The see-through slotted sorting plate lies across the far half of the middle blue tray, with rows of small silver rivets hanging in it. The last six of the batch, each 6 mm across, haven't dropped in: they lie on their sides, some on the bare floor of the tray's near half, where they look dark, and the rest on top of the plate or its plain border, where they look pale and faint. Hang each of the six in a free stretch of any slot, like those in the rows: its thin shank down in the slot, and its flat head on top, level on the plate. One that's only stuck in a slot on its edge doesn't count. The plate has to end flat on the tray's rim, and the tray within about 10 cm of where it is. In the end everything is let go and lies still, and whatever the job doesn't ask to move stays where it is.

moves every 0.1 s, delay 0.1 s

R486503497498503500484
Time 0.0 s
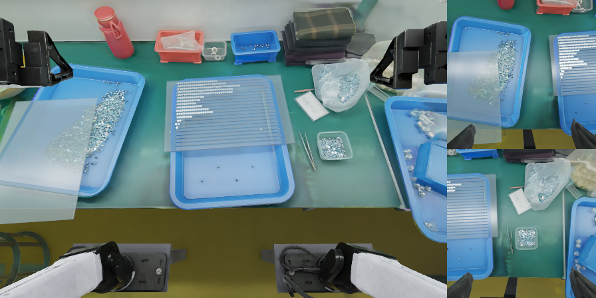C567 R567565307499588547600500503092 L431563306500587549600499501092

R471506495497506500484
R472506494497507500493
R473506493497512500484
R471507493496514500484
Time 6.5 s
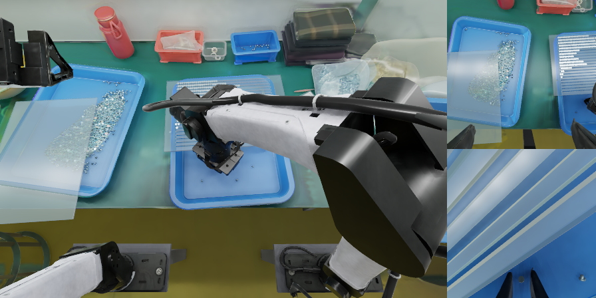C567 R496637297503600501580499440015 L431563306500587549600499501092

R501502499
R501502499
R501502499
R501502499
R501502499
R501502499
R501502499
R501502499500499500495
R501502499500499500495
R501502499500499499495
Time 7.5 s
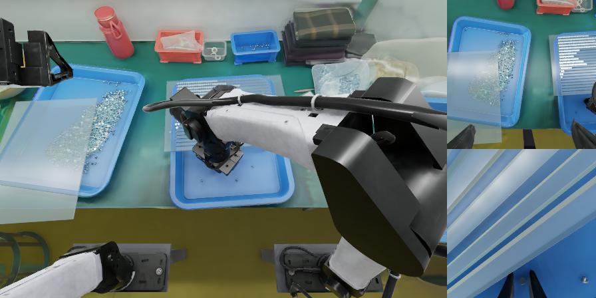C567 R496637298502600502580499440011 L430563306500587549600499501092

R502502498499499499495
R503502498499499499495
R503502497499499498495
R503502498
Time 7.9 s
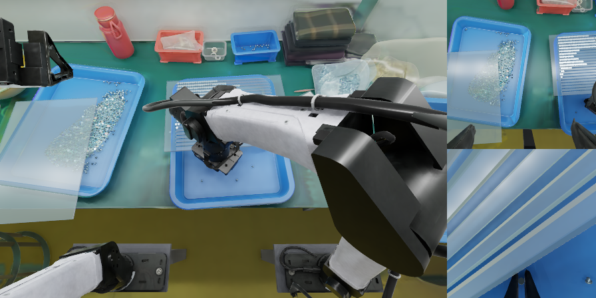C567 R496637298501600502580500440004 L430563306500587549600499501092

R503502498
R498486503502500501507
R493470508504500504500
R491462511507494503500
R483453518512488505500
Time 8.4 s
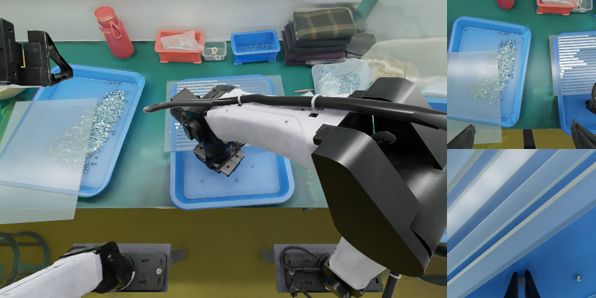C567 R497637296504600499580496441005 L430563306500587549600499501092

R481453521516482505500
R484456520517478504500
R487463516517475501500
R488467514516473500500
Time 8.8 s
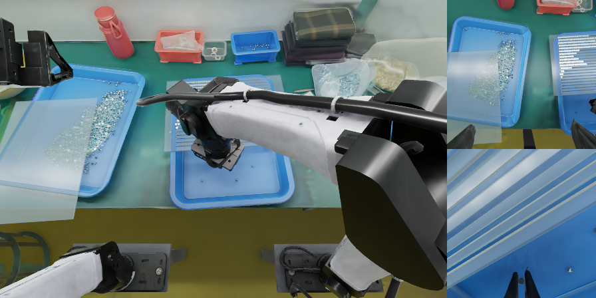C567 R497630299505600507590499456005 L430563306500587549600499501092

R491471512516473499500
R494475511515472499500
R495476509515472499500
R494475511515472500500
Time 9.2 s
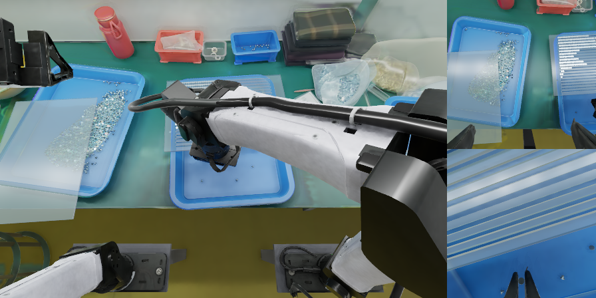C567 R497628300504598518598499481005 L430563306500587549600499501092

R492473512516473501500
R492472513516473502500
R493473512516473502500
R493473511516473502500
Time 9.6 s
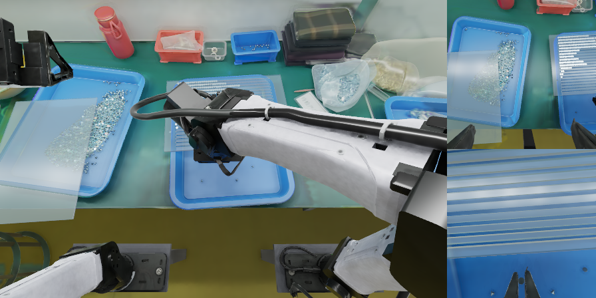C567 R496626303497596529600501507005 L430563306500587549600499501092

R493474511515473503500
R494474512515473503500
R494475512514473504500
R494475511513473505500
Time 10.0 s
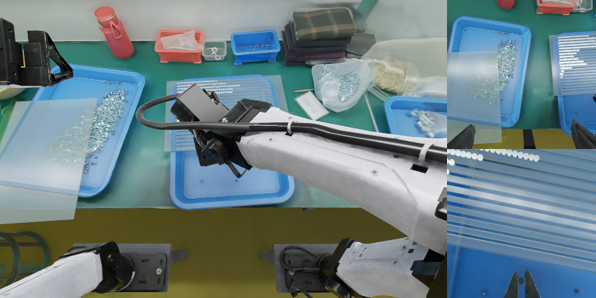C567 R495624305487591538594500533005 L430563306500587549600499501092

R492476510513472506500
R490476508512471507500
R490477507512471508500
R490477507511471508500
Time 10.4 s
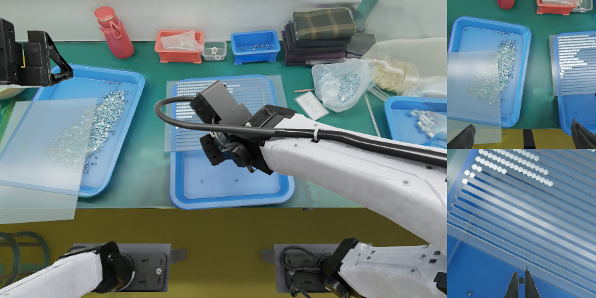C567 R496623308475587542585499552005 L430563306500587549600499501092

R489477506511471509500
R488476506511470510500
R487479505510470511500
R487483505509469511500
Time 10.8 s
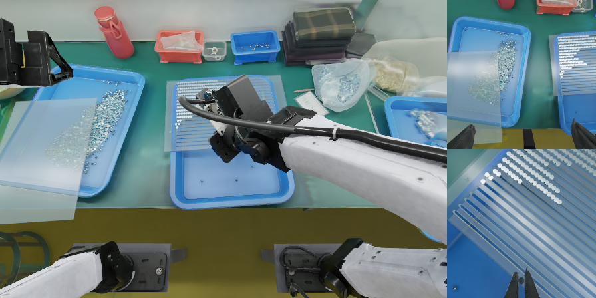C567 R496622311459582539568499574005 L430563306500587549600499501092

R486486504508468511500
R486490504507468511500
R484487506507468512500
R482478510509469514500
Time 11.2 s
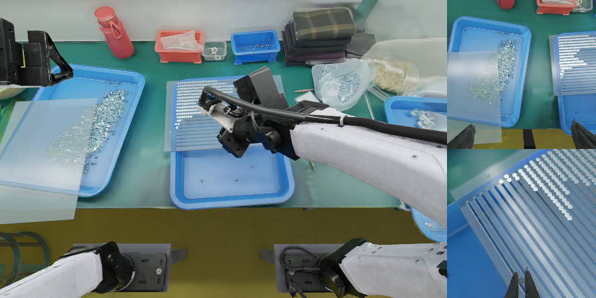C567 R497625312445579527546502589005 L430563306500587549600499501092

R480470514511469517500
R480465516512469518500
R482469512510470517500
R484472510510471517500
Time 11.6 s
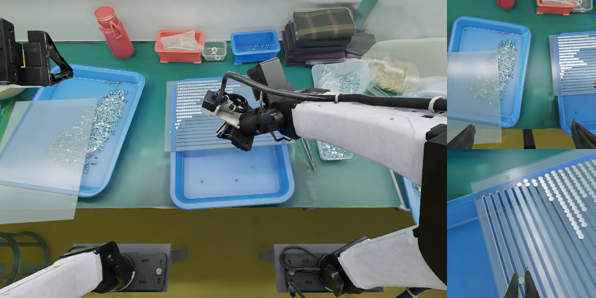C567 R496625314431572512521505598005 L430563306500587549600499501092

R484472510510474516500
R486472511510478515500
R487476510509484513500
R489481509508489511500
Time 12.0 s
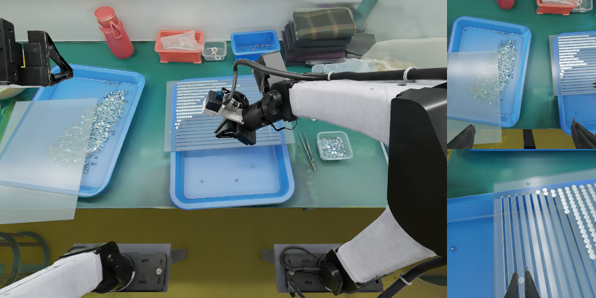C567 R494625315424565497501505600005 L430563306500587549600499501092

R490484508506493509500
R491485508505495507500
R492486507504497506500
R493487507504497506500
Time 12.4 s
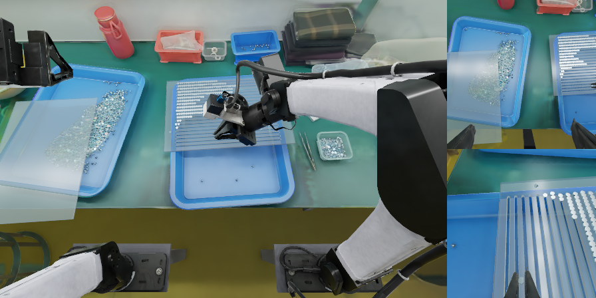C567 R494627314423564494496504600005 L430563306500587549600499501092

R494489507503497506500
R494489507503498506500
R494487507503498505500
R494488507503499504500
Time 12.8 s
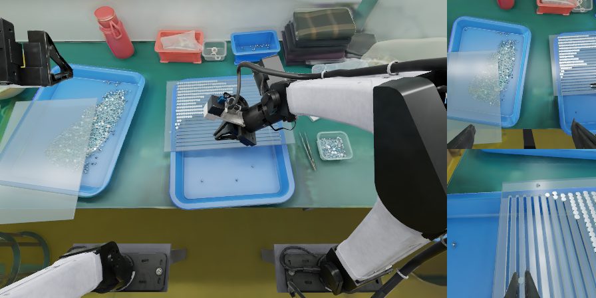C567 R494627313422562493495504600005 L430563306500587549600499501092

R494488507503499504500
R494488507503499504500
R494488507503499504500
R494488507503499504500
R494488507503499503500
R495490507503499503500
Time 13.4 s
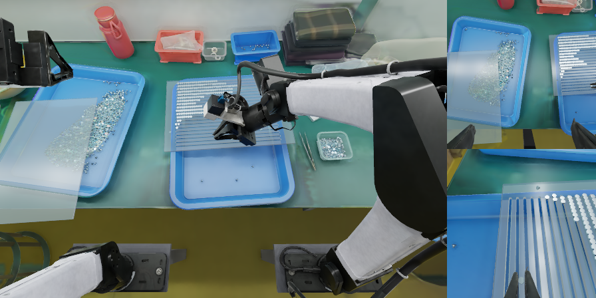C567 R493626314421561493494503600005 L430563306500587549600499501092

R497493505
R499496502
hold
hold
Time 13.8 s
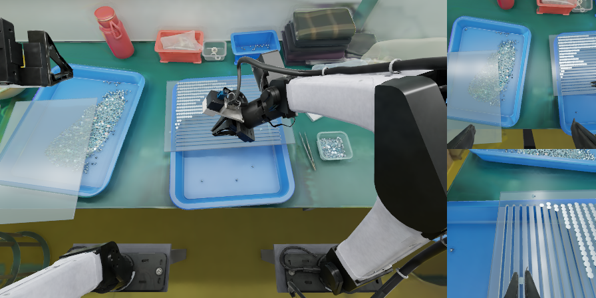C567 R492624315420560494493501600005 L430563306500587549600499501092

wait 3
R501502499
R501504499
R501506498
R502508498
R502510496
R502512495
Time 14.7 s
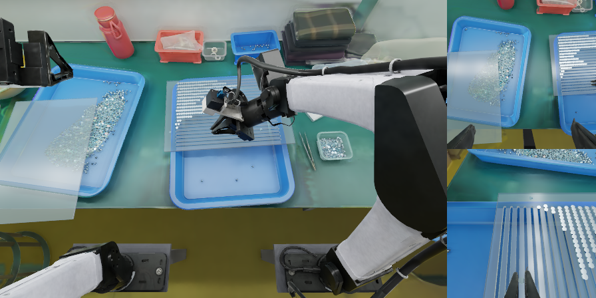C567 R492624316420559495493499600005 L430563306500587549600499501092

R503511494497501499500
R503511493497501499500
R503510492496500499500
R504511491496500498500
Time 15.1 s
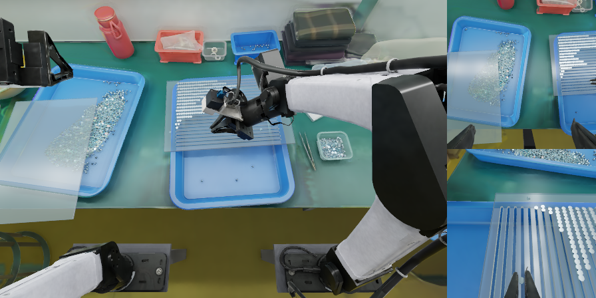C567 R492624317419559496493497600005 L430563306500587549600499501092

R504511491496500498500
R504510491496501498500
R504509492496501498500
R503507494497500499500
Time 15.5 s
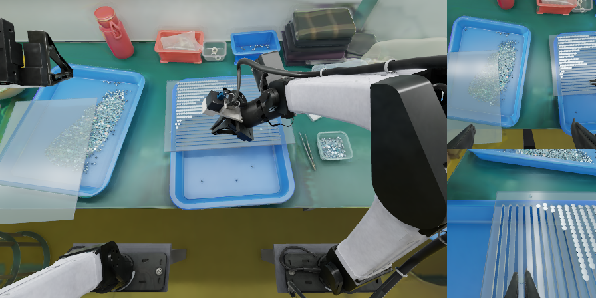C567 R492626316419559495493499600005 L430563306500587549600499501092

R501504497
R501503498
hold
hold
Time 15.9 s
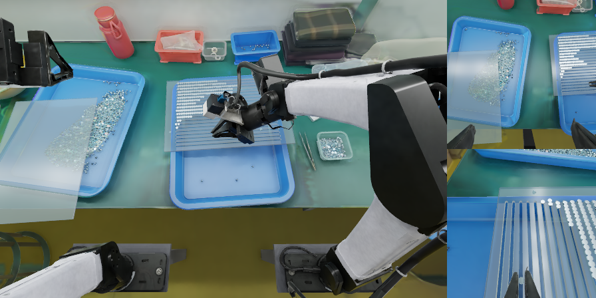C567 R492627315420559494493500600005 L430563306500587549600499501092

hold
R501500500500500500514
R501500500500500500510
hold
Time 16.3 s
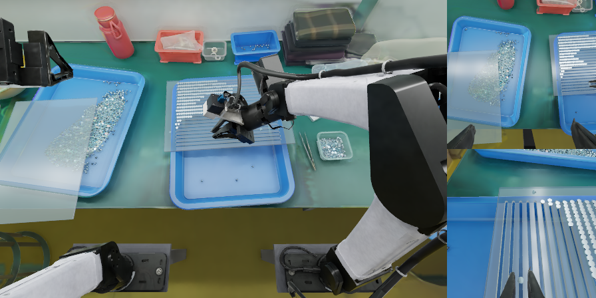C567 R493627315420559494493500600013 L430563306500587549600499501092

hold
hold
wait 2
R502487504502500501500
R504473507505500501500
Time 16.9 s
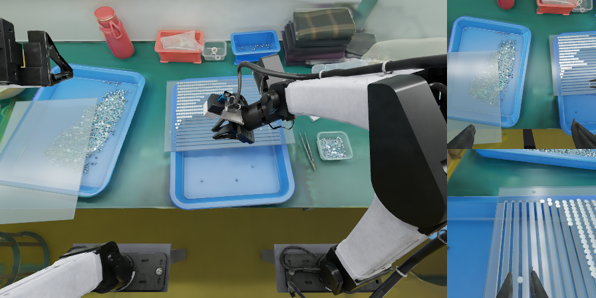C567 R493627315420560494493502600015 L430563306500587549600499501092

R506465512509500496500
R505457519513499491500
R510458524516499485500
R515467523516499480500
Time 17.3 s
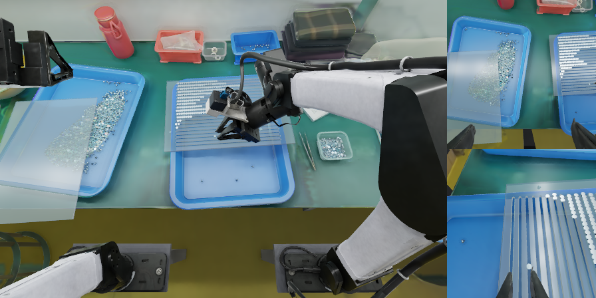C567 R497621314426567492493505600015 L430563306500587549600499501092

R522477521515500477500
R525482521514500475500
R527484521514499475500
R528486521513499474500
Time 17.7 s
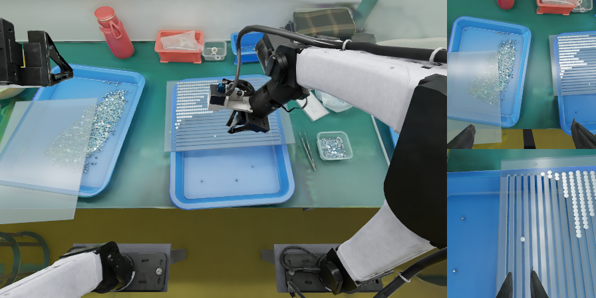C567 R505620316445583493493504600015 L430563306500587549600499501092

R528491520511498474500
R527496519510498473500
R525501519509498473500
R524504516507498472500
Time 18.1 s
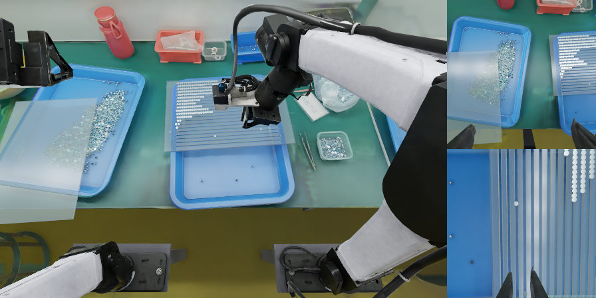C567 R514620318468595496493502600015 L430563306500587549600499501092

R521502516508498474500
R517498517509498476500
R513499514508499483500
R509500511506500489500
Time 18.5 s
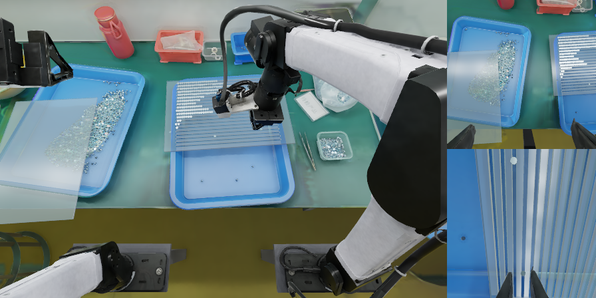C567 R520623319490599497490502599015 L430563306500587549600499501092

R507501509504501493500
R505502506503501495500
R504504505503501496500
R505505503502501496500
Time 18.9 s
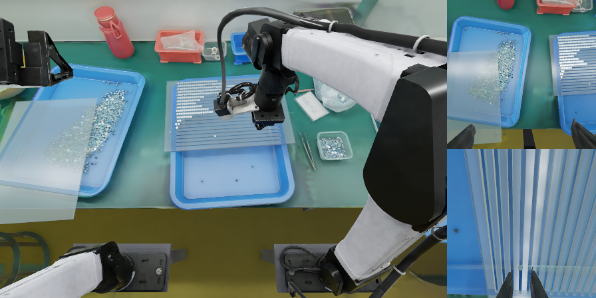C567 R521624320494600497490502599015 L430563306500587549600499501092

R506506501501501496500
R505505503502501497500
R503503504502501497500
R502502504502500497500
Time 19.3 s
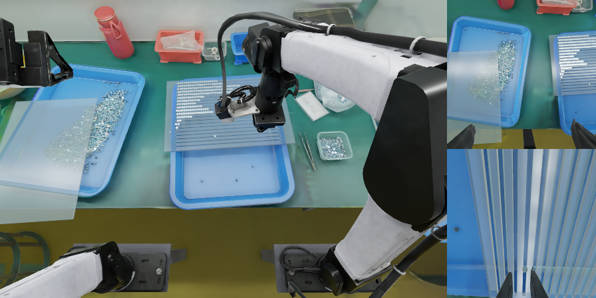C567 R522625319496600496490504599015 L430563306500587549600499501092

R502501505503500498500
R502500505503500498500
R501500504503500498500
R501499503
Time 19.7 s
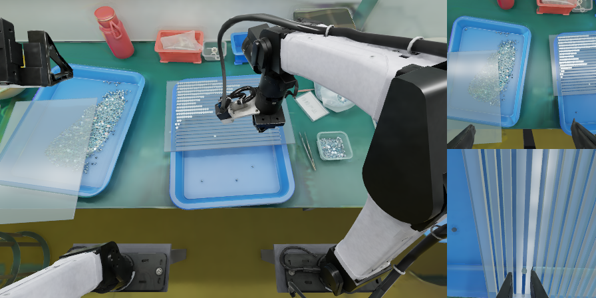C567 R523626319497600497490503599015 L430563306500587549600499501092

R501499503
R501499502
hold
hold
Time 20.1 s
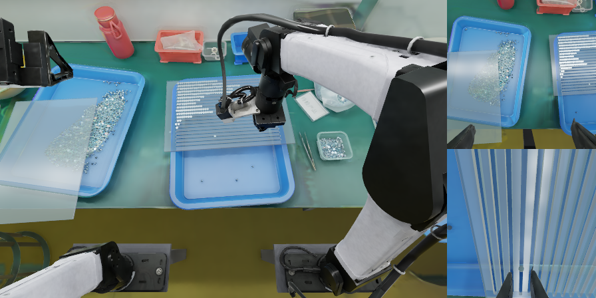C567 R523626320498600498490502600015 L430563306500587549600499501092

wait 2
R497500499
R495502498
R496503498
R496503497
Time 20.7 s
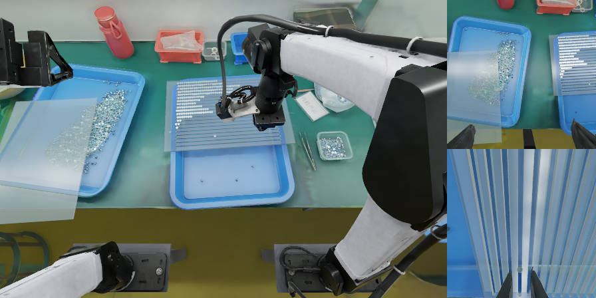C567 R523626320498600499492501600015 L430563306500587549600499501092

R496502498
R496501498
R496500498
R496500498
R496500498
R497500498
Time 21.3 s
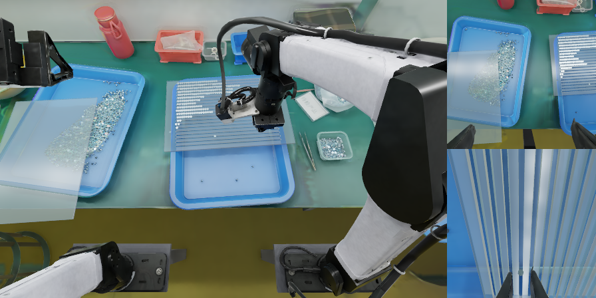C567 R523627320498600499491501600015 L430563306500587549600499501092

R498500499
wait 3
R501501500
R503502500
R503503500
